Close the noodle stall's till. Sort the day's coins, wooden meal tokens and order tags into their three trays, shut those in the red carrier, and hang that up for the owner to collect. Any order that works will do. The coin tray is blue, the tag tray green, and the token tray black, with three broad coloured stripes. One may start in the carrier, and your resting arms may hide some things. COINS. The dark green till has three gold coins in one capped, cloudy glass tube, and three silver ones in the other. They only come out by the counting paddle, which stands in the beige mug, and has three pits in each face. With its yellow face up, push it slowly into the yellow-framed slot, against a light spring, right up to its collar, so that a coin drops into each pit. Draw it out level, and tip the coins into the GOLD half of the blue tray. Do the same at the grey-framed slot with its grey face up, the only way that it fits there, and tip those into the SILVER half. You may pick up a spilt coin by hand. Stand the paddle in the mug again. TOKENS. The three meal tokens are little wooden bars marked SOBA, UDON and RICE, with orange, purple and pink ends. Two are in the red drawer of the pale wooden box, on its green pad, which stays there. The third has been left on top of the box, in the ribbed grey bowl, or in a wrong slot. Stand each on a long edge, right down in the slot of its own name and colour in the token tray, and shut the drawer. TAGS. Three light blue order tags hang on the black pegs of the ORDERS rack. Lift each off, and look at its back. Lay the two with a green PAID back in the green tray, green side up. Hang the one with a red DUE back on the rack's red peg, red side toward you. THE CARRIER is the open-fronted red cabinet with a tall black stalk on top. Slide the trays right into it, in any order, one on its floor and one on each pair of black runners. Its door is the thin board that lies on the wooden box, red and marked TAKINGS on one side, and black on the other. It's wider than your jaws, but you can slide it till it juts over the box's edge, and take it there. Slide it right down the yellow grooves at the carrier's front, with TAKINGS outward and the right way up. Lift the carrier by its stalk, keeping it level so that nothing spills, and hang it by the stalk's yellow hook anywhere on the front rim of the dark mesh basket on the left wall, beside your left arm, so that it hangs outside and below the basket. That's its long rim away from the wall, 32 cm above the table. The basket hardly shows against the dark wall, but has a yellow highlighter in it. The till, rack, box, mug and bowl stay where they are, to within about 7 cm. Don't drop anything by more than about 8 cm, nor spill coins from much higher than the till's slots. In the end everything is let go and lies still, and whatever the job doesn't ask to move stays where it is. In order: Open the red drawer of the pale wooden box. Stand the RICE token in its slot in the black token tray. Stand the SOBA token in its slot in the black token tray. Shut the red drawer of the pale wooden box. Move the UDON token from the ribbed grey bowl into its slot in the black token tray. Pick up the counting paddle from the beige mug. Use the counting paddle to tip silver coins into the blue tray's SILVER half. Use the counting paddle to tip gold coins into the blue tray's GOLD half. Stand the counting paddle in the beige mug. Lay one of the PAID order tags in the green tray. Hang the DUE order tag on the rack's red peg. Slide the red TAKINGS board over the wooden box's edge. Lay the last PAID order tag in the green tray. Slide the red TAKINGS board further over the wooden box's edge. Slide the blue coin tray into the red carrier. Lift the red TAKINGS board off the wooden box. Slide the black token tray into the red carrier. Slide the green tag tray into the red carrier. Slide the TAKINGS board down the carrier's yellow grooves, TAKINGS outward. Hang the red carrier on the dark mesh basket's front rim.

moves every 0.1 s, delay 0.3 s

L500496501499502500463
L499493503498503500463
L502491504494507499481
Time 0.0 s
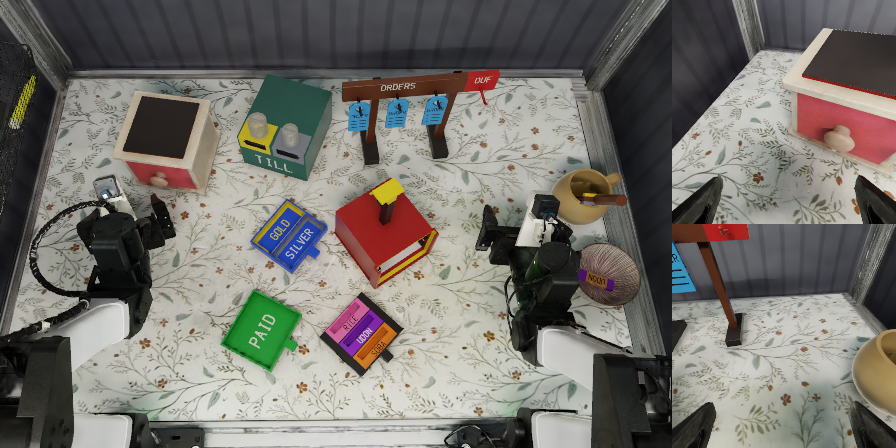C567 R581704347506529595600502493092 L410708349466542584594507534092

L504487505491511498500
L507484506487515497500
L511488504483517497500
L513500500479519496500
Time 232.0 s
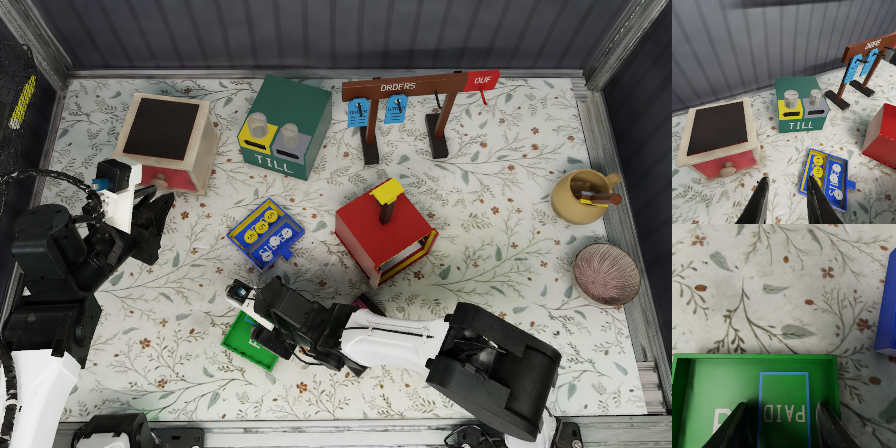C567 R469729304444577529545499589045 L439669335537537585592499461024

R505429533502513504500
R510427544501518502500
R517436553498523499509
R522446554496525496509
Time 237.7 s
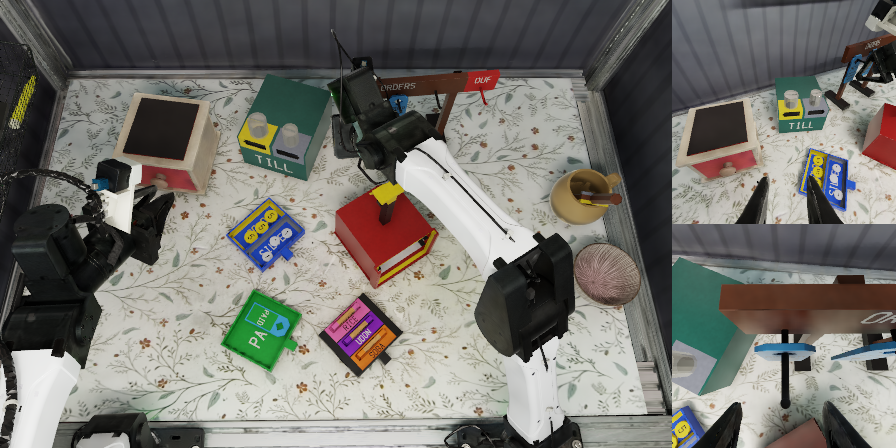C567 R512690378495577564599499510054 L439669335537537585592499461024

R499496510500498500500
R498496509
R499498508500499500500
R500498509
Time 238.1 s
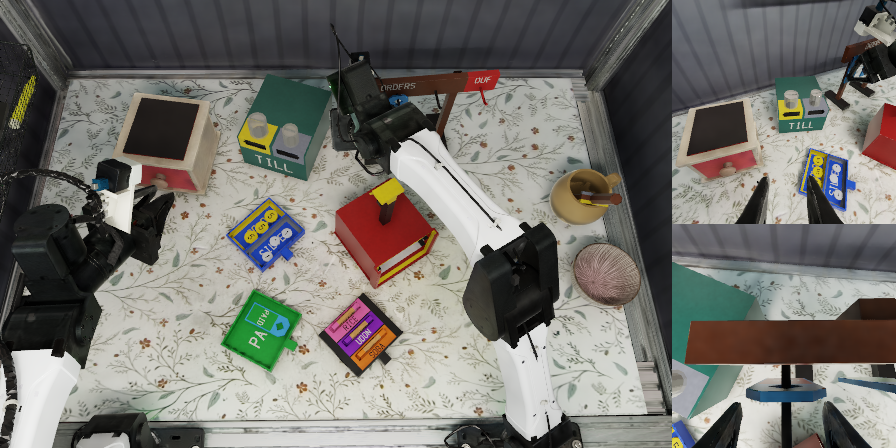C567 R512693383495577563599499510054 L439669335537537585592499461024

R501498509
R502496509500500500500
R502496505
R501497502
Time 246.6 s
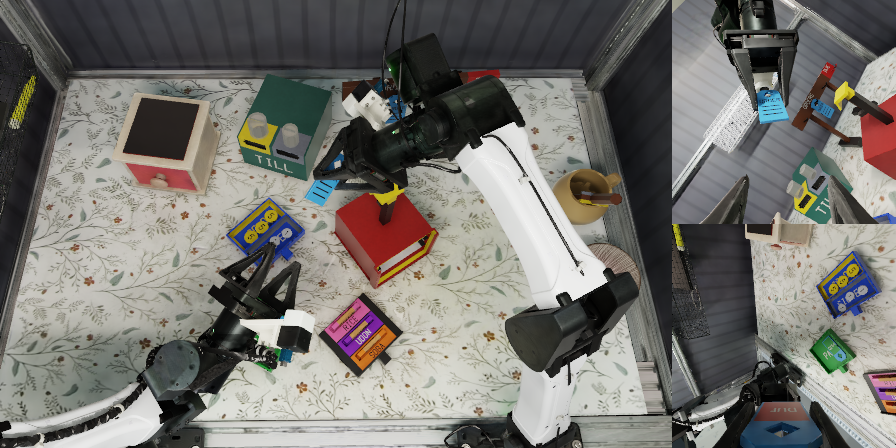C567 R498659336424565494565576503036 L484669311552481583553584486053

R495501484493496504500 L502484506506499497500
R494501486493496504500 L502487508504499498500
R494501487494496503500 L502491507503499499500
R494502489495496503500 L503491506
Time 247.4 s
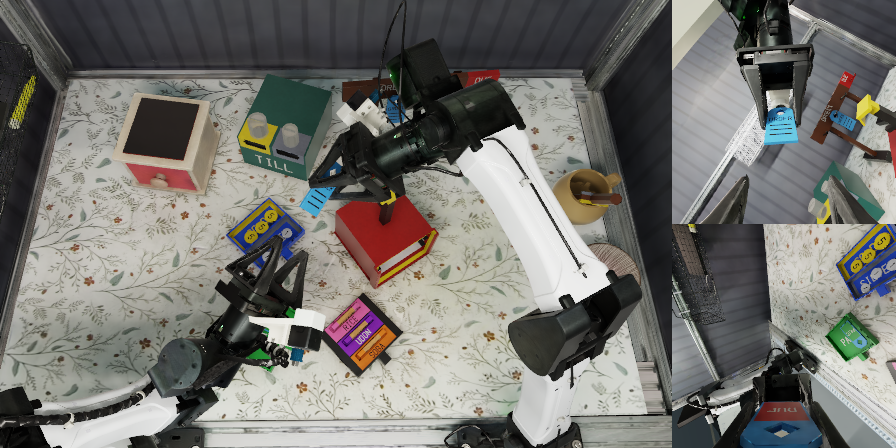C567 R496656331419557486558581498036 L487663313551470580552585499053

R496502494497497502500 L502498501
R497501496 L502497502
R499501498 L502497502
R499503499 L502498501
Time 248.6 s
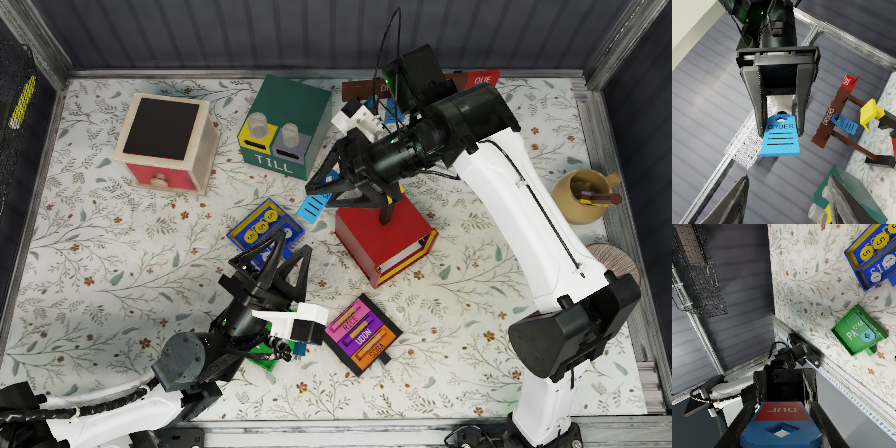C567 R495657328419555481556583497036 L488662314552469580554584498053

R500502502
R500502502 L502499505499500500500
R500502501 L504499510498500499500
R500502502 L507497515497500499500
R500502502 L509499516497500500500
R500501501 L508501512497501501500
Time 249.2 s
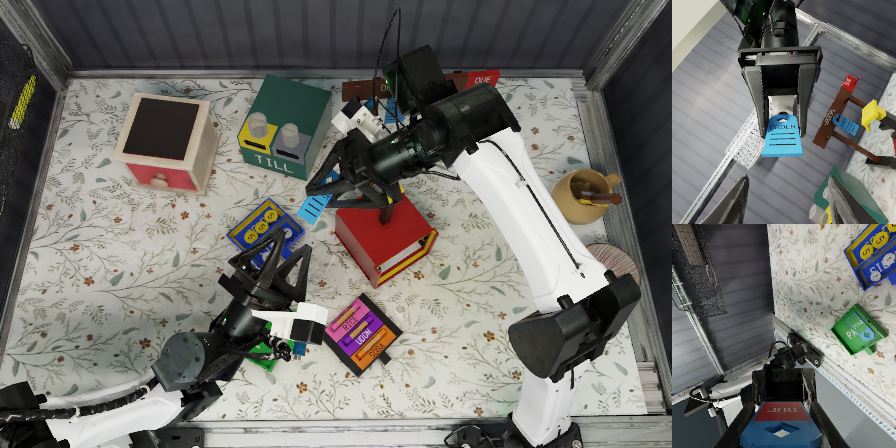C567 R495657328419555481556583497036 L488661314551468580554584499053

R500501501 L508503511497501502500
L508505510497501502500
L508505509497500503500
L508506509497500503500
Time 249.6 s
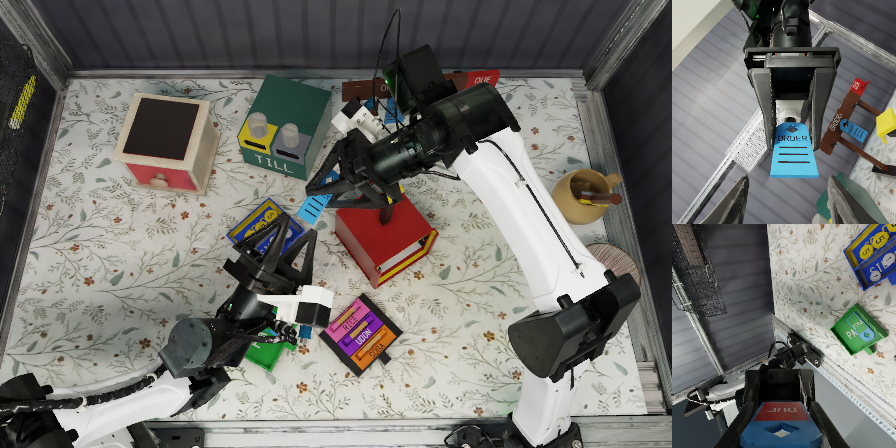C567 R495657328419555481556582497036 L490658319550467580557582499053

L507505509497500503500
L506506508498500503500
L504507506498500503500
L503508504498500503500
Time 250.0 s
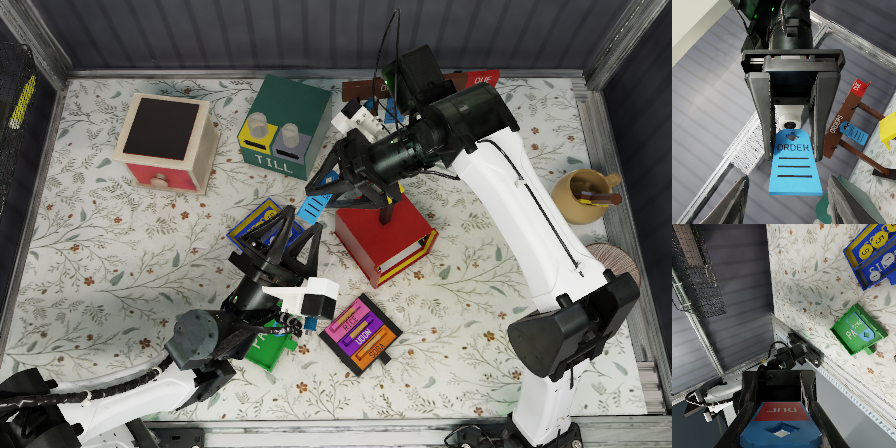C567 R495657328419555481557582497036 L492657321550467580557582498053

L503505501
L503503500500500503500
L503503500500500503495
L503503500500500502495
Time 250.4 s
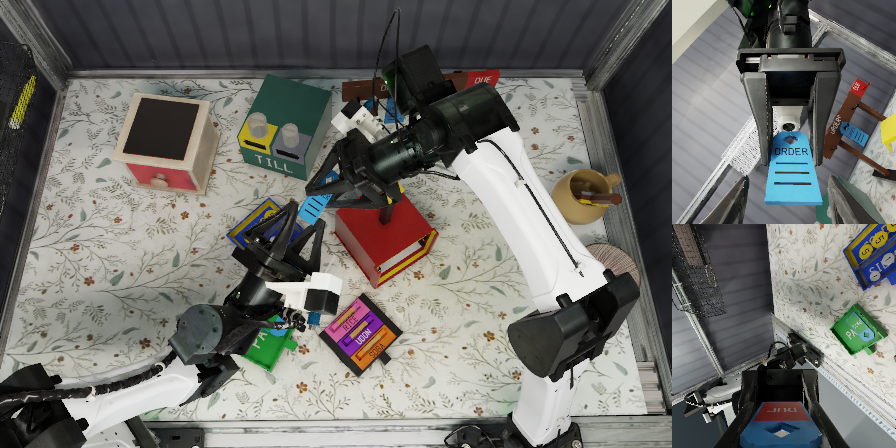C567 R495657328419555481557582497036 L492657322550467580557582498053

L503503500500500502494
L503503500500500502494
L503502500500500502494
L502502500500500502494
L502502501500500502494
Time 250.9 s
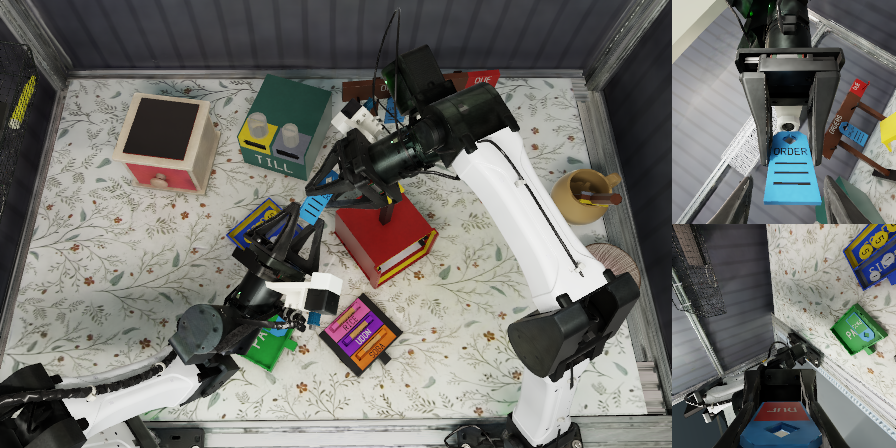C567 R495657328419555481557582497036 L493657322550468580557582498047

L501502501500500502494
L501501501500499502494
L501500500500499501494
L500500500500499501495
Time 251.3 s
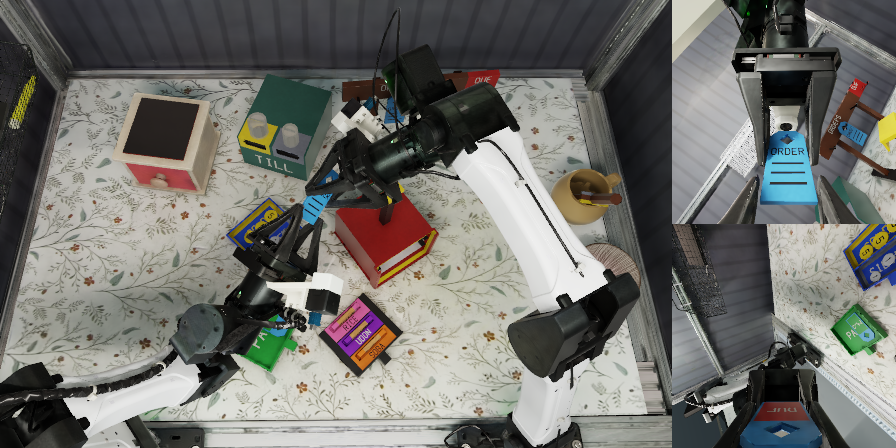C567 R495657328419555481556582497036 L493658322551468580556583498037

L500500501500499501495
L500500501500500501507
hold
hold
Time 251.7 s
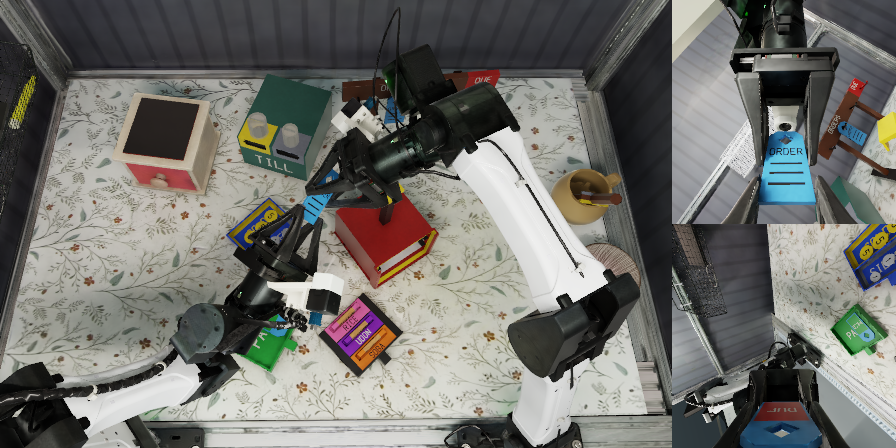C567 R495657328419555481556583497036 L493658322551468580556583498035

hold
R499501500500500499523
R500501500500500499523
R499501500500500500514
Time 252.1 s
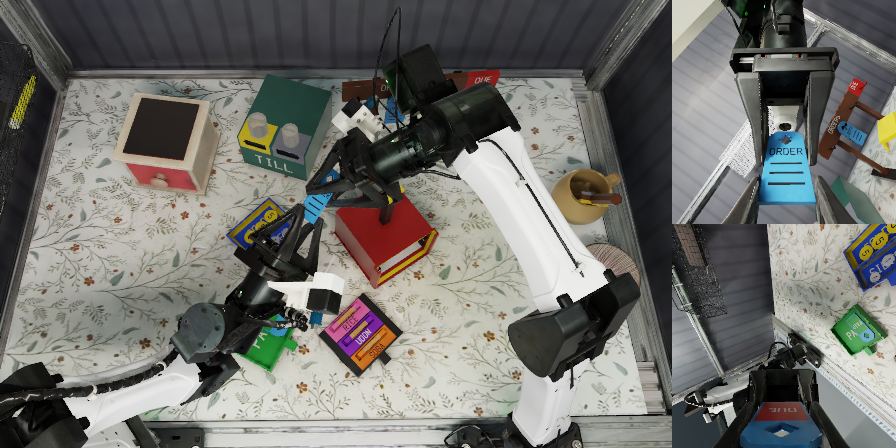C567 R495657328419555481556583497036 L493658322551468580555583498035

L499499499
L499498498
L499498498
L499498499
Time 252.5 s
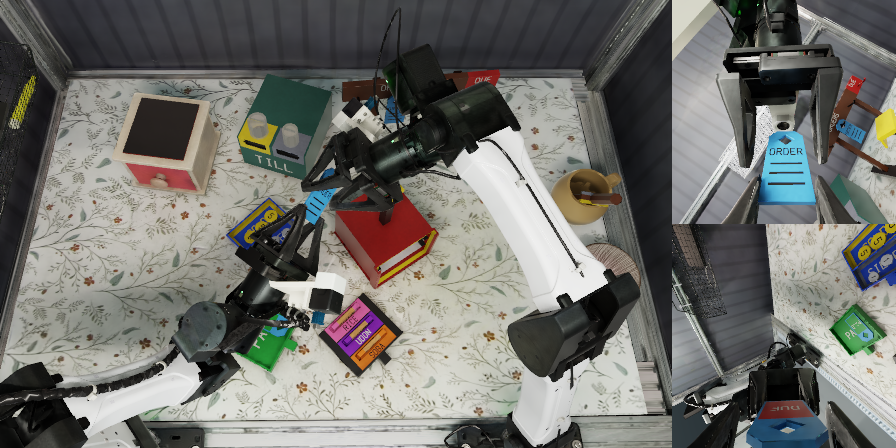C567 R495657328419555481557582497058 L493659322551470580553585498035

L498498499
R499501501503502500500 L499498499
R499501502505504499500 L499498498
R501498501508509499500 L499498499494504489500
R504487500513514501500 L499499499489507481500
R507478499517519502500 L499499499478514465500
R507477502518522502500 L498498500470519452500
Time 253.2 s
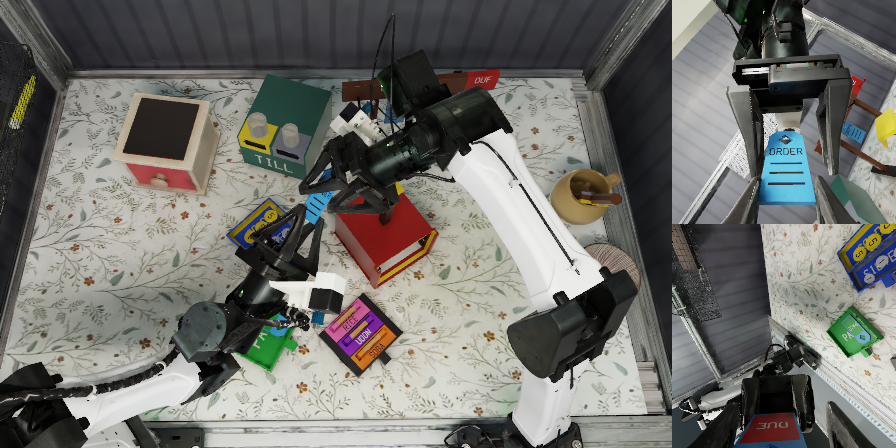C567 R494661329420557482558581496058 L493658322551470580554584497035

R505479508519524503500 L497499500464522443500
R505480512519526503500 L498500500461524439500
R505481514519527504500 L499501500459525437500
R506478514520527504500 L498502501458526436500
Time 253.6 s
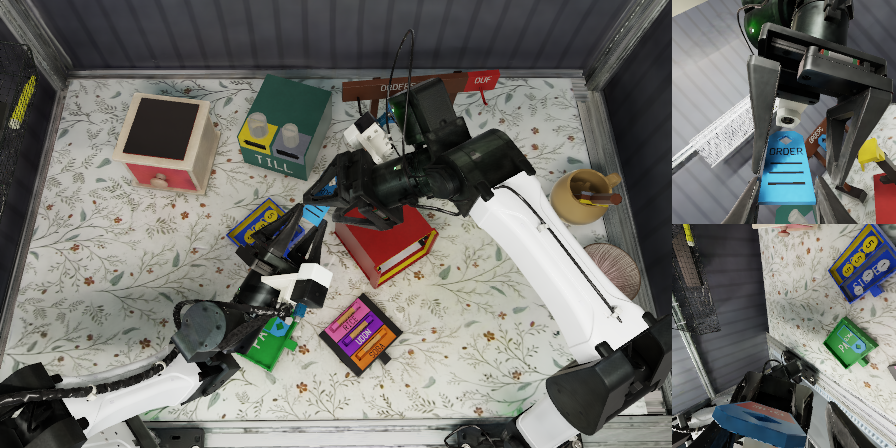C567 R496660325419559500559581496058 L494658322552470580576560474035

R507477514519526504500 L499503501457526436500
R508476514518525505500 L499503501457526436500
R509479514515521504500 L499503501457527437500
R509482512512517504500 L499503501458527437500
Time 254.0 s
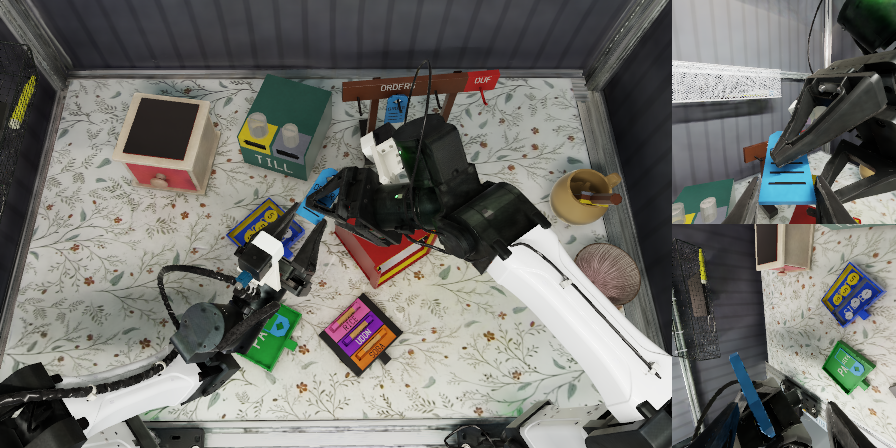C567 R497660325422559522560580495058 L494657322552469580584502446035

R508482511509512504500 L500503500458527437500
R507484509507508504500 L501504500458527437500
R505484506505505504500 L501504500458527437500
R504485504505504504500 L500504501458527437500
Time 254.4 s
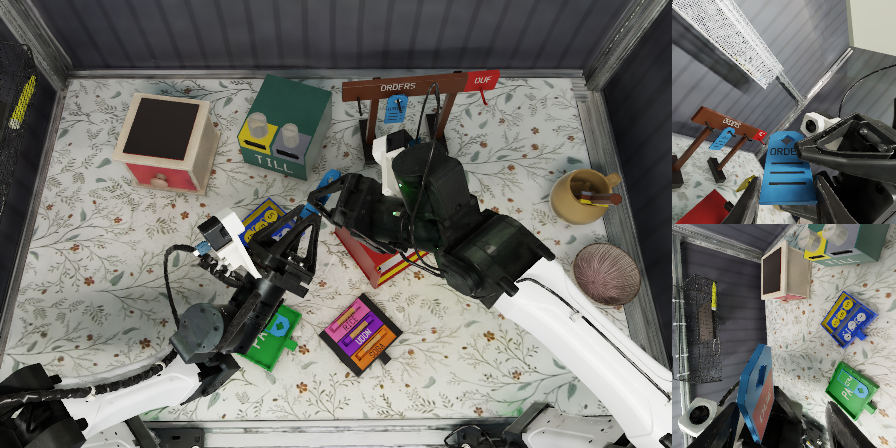C567 R498658326428555543559581495058 L493656322552470580541427445035

R505485503505503503500 L500504501463523446500
R504487502504503503500 L500504501469519455500
R502491502503502502500 L500504501480513471500
R501497502 L500504501488507484500
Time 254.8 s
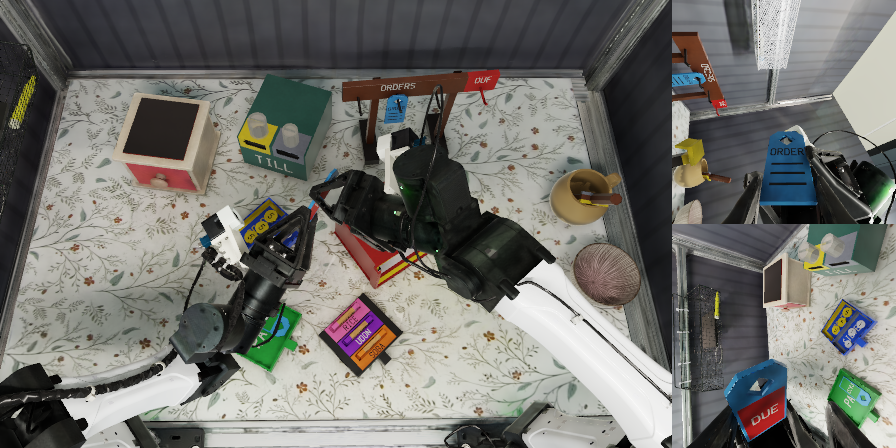C567 R499657327430553547558581495058 L493656322553469579477405479035

L500504501493503493500
R500503500 L501504500496502497500
R500502499 L500504500
L500505501
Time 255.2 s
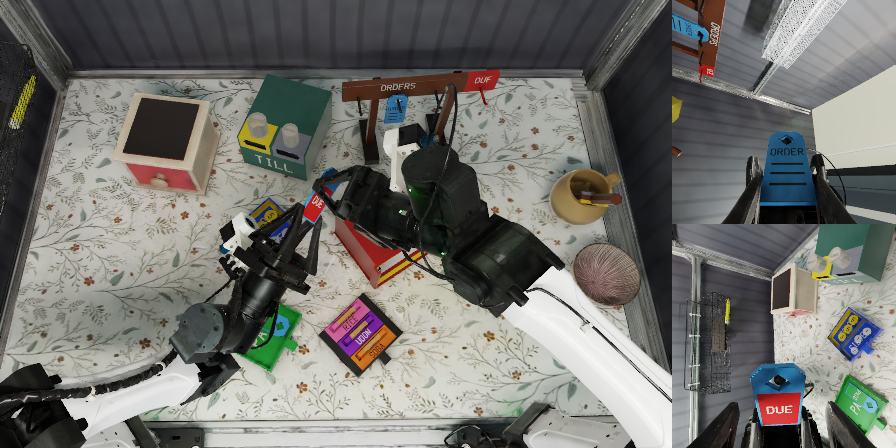C567 R500654328429549551556583497058 L492656322553469579448414501035

L501505501
L501505500
L501505500
L500504500
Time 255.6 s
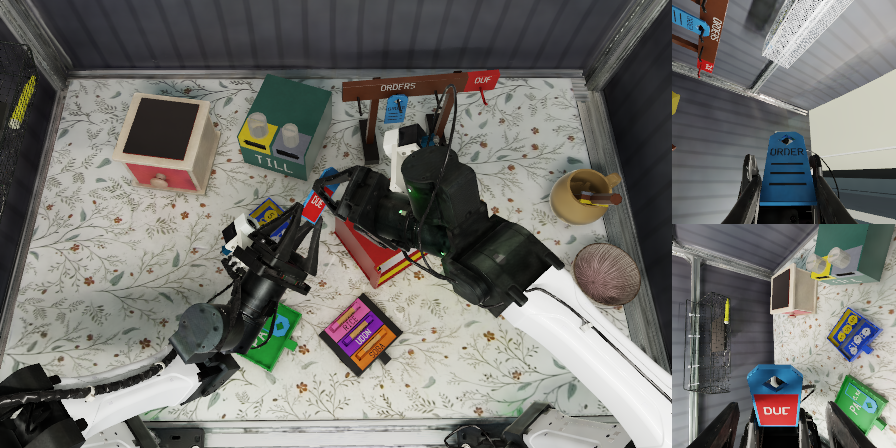C567 R500654328429550551556583496058 L492656322553469579445417504036

L500503501
L500503500
L500502500
hold
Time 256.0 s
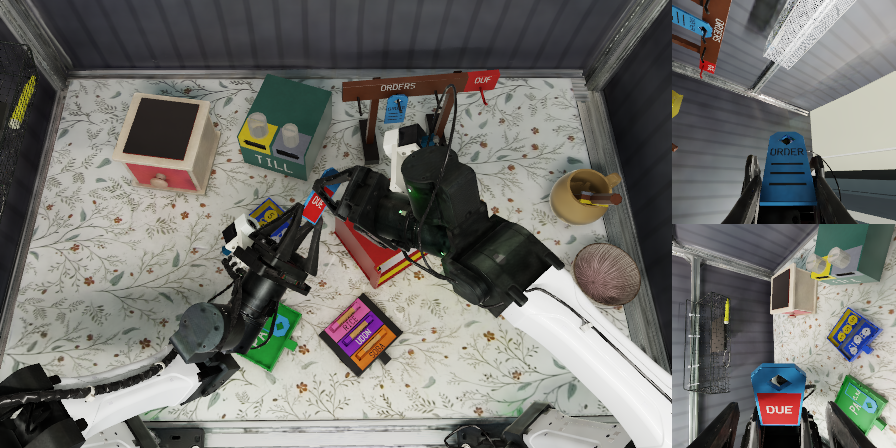C567 R500654328429550551556583496058 L492657322553470579445416505036

hold
R496503504
R492504507
R492504508
R490503510
R489498510501501501500
R489494509502501502500
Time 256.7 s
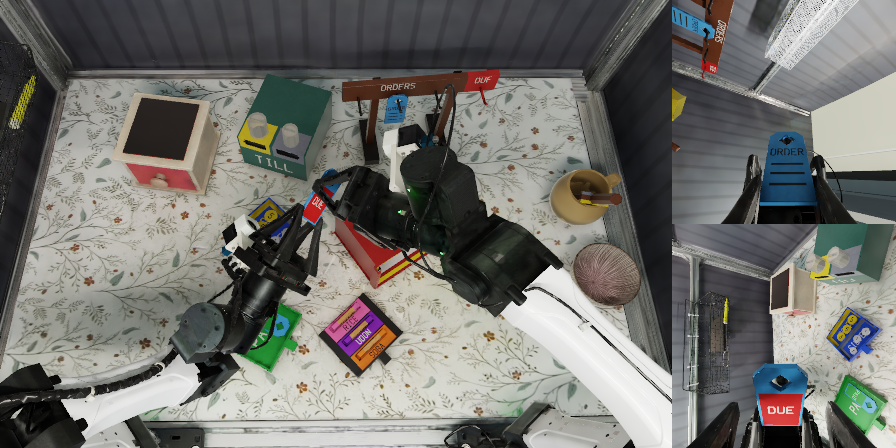C567 R499655328430550550556583496058 L492657322553470579446416505036

R489491510503502503500
R489490511503502503500
R491489510503502503500
R492489509503501503500
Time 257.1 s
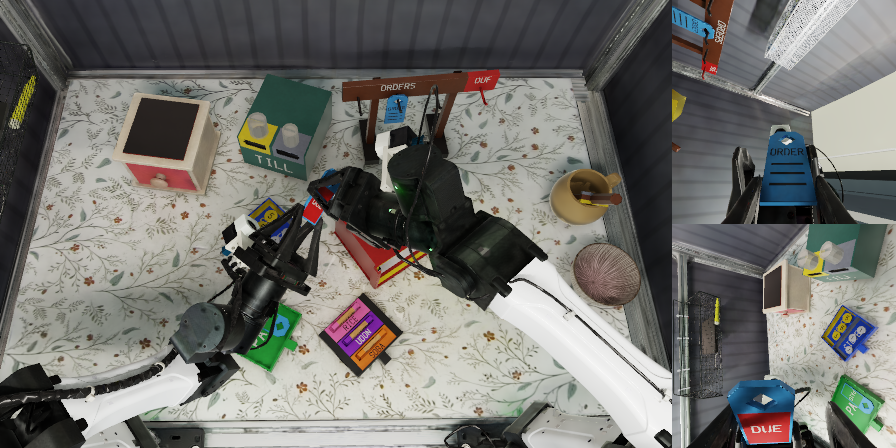C567 R498658329431553549558581494058 L492657322553470579446416505036

R496489505503501503500
R498490502503500503500
R499490502503500502495
R499491501502500502495
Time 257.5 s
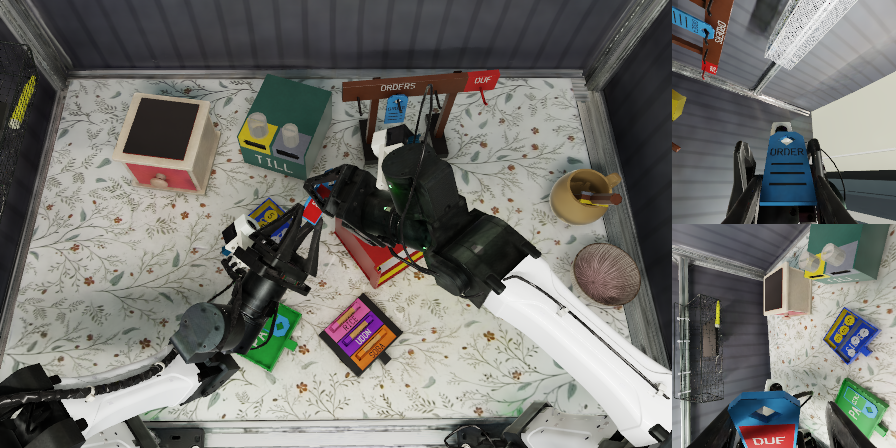C567 R497659330431553550557582493058 L492657322553470579446416505036

R499491501502500502494
R499491501502500502494
R499491501502500502494
R499491501502500502494
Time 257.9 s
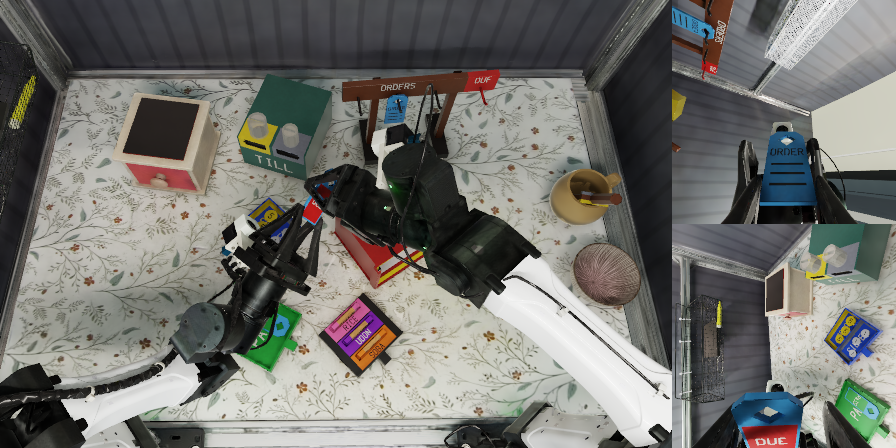C567 R497658331431552550557582493053 L492657322553470579446416505036

R499492501502500502494
R499492501502500502494
R499493501502500501494
R499494500501500501494
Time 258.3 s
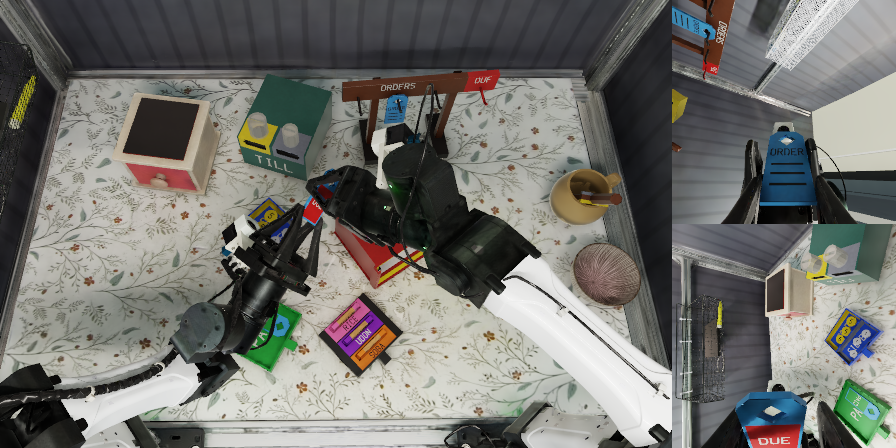C567 R496658331431552551557582494045 L493657322553470579446416505036

R500495500501500501494
R500497500501500501494
R500497500501500500494
R500498500501500500495
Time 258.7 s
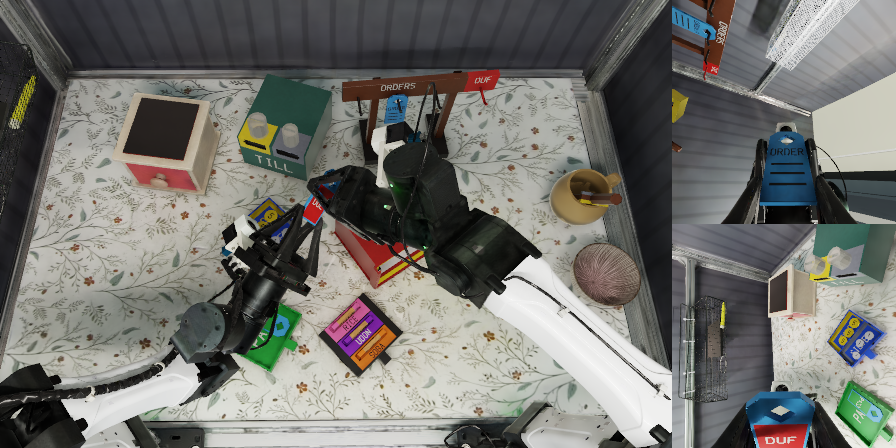C567 R496657331430550551556583495037 L493657322554471579446416505036

R500497500501500500495
R500498500501500500507
R500498500
R500498500
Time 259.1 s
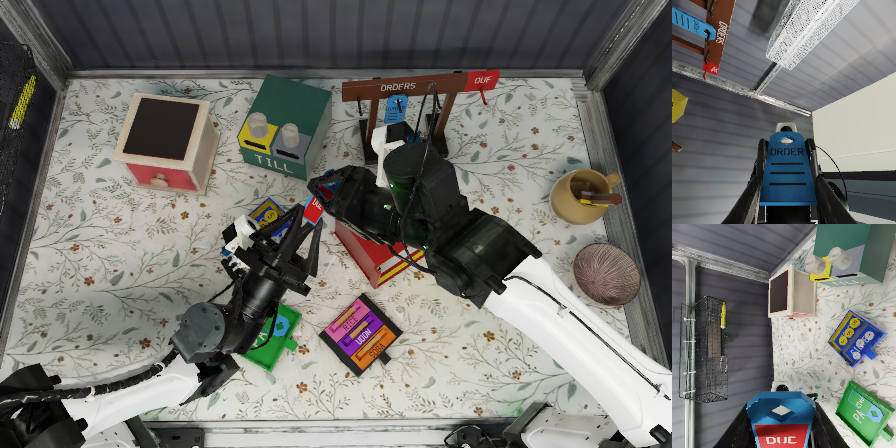C567 R496657331430550551556583495035 L493657322554471579446416505036

hold
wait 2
L500500500500500500516
L500500500500500500516
L500500500500500500510
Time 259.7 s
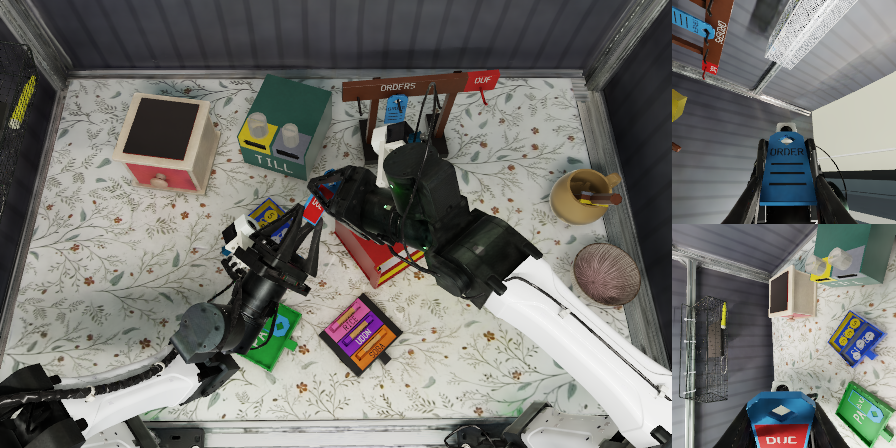C567 R496657331431550552556583495035 L493657322554470579446416505036

R500502501
R499504501
R499504501
R499504501
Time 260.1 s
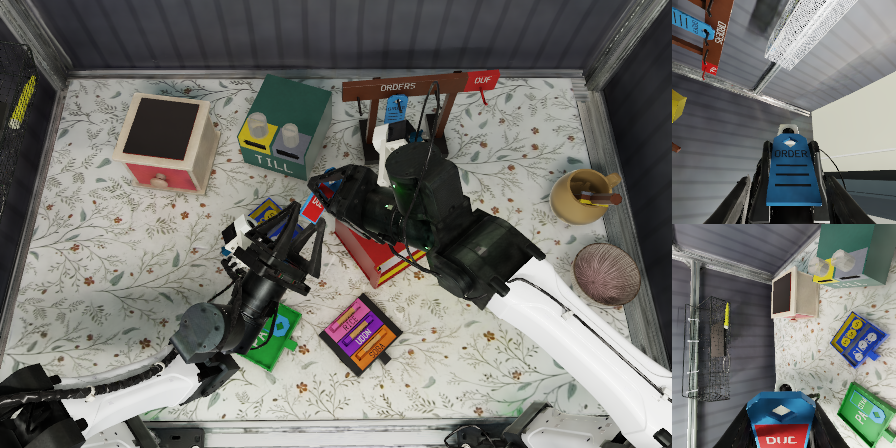C567 R496655331430549552555583496035 L492657322553470579446416504051

R499504501
R500504501 L495502491501500500500
R499504501 L490503483502499500500
R499504501 L479510482501499505500
R499503501 L472511485501500509500
R507504506500500497500 L468507502500501516500
R514504511501500495500 L472505518499503522500
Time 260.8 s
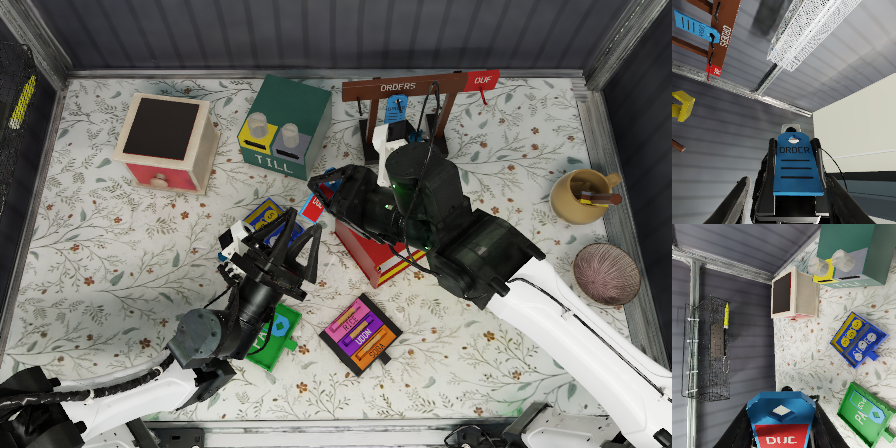C567 R496655331430549552555583496035 L491659321553471580447415505051

R525507518503500490500 L479512524497505526500
R534511522504500486500 L488519523494508529500
R529513516502499486500 L498520515493510524500
R529516514502499485500 L499520513493510522500
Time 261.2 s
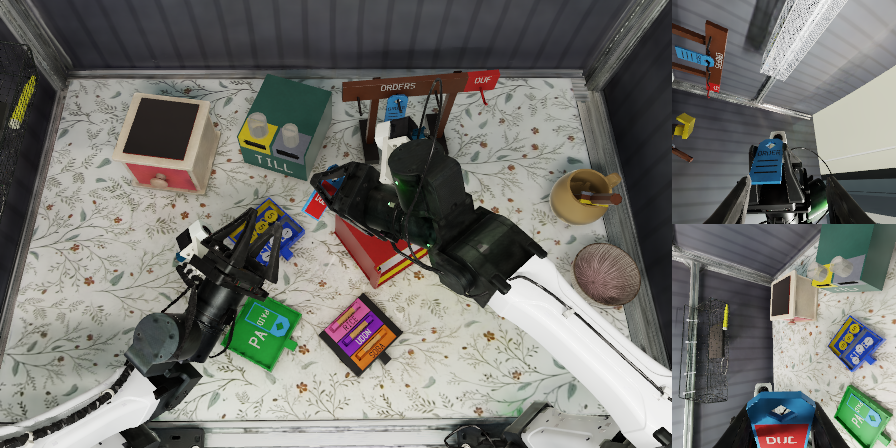C567 R498655333432549554557582498036 L476658322552473581455411499051

R531516514502499484500 L497519512494510520500
R537516518503500482500 L492517516494508521500
R529513514502500486500 L496512511496507516500
R528514513502499486500 L496511510496507516500
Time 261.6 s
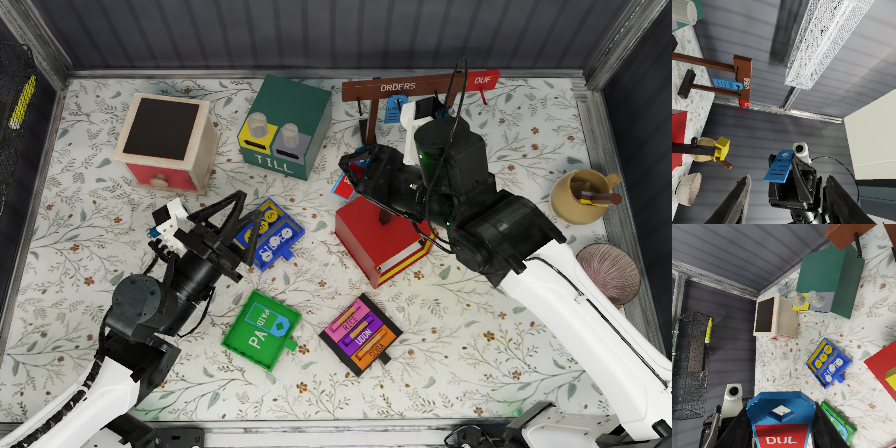C567 R508656340439554559567575501036 L471663329559491580476403506051

R531516514503500484500 L491511511496507517500
R537516519504500483500 L484509517496506518500
R541519522504501482500 L483508517497506519500
R540521521504500482500 L486510515497507519500
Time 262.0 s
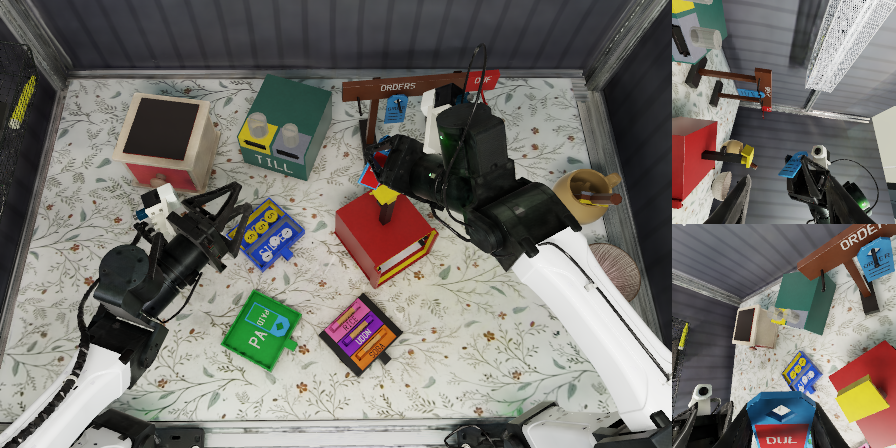C567 R518658346447558562576565504036 L467666333562504578492401511051

R538524520504500482500 L486511513496507519500
R527520513502499486500 L491509508497506515500
R527521514502500486500 L490508509497506515500
R530524516502500485500 L488509510497506516500
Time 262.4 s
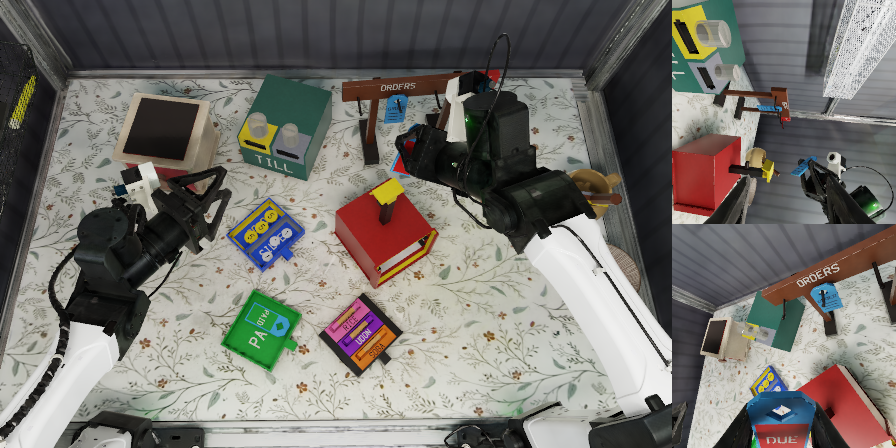C567 R530662354458561567585552506036 L460668340562516577508401514051

R537527521503501484500 L482508515497505518500
R529524515502501487500 L487505510498504513500
R528524515502500487500 L488506509498505513495
R529523516503500486500 L487508509497505515495
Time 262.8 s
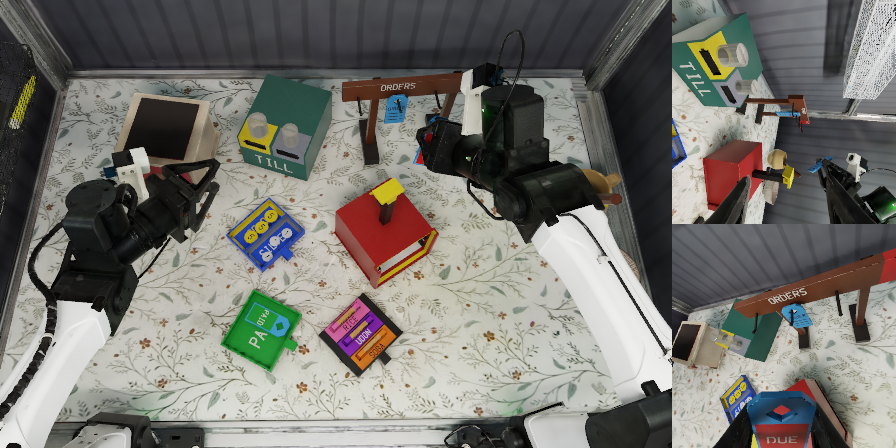C567 R539665359467563570591540508036 L456670345561527575523404516051

R534526520504500485500 L482507515497505517494
R529524515502501488500 L486505510498504513494
R528524515502501488500 L485507509497504514494
R529522517504500487500 L483509510496503515494
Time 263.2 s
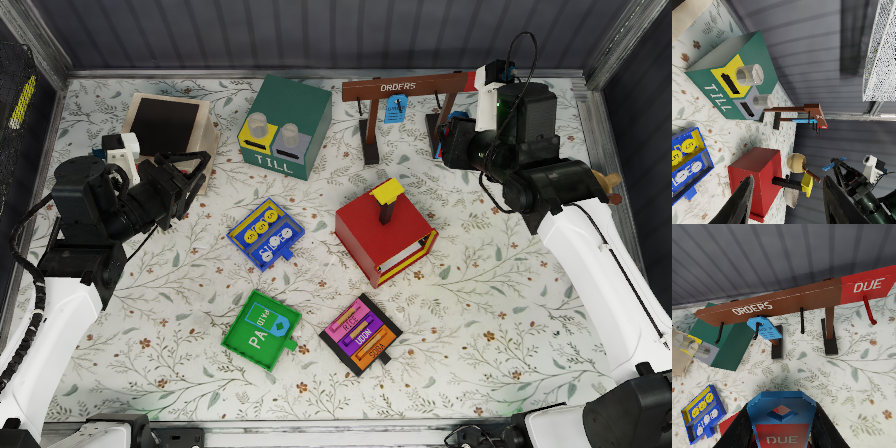C567 R548669365475563574596527509036 L451672349558537573536408517046

R535525521505500485500 L478508516496503518494
R529524516502501488500 L482507511497502514494
R527524517503501488500 L479510512496502517494
R527523519504500488500 L474511515496503520494
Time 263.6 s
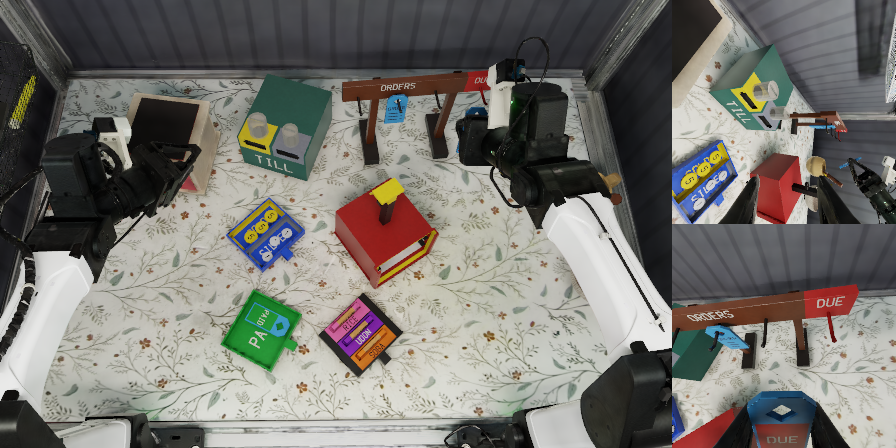C567 R557674370484562577599515509036 L446674354554546571549415518037

R523521515503500490500 L477508515496503518494
R515518517502501494500 L473510517496503520494
R503513517502500497500 L471513516494503523494
R496513516 L465514522494503526494
